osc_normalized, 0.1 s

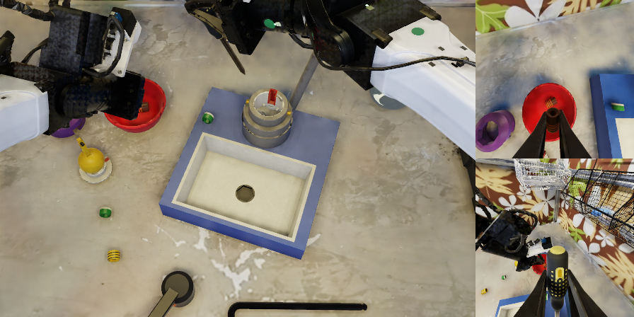R 448 44 289, 46 81 -35, 88 -46 8, 27. L 458 170 95, 60 -21 -77, -33 -95 0, 17. Camera 4 0 696, 48 0 -88, 0 -100 0

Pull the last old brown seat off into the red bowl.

[0.000, 0.000, 0.000, 0.000, 0.000, 0.000, 1.00, -0.002, -0.001, 0.001, 0.000, 0.000, 0.000, 1.00]
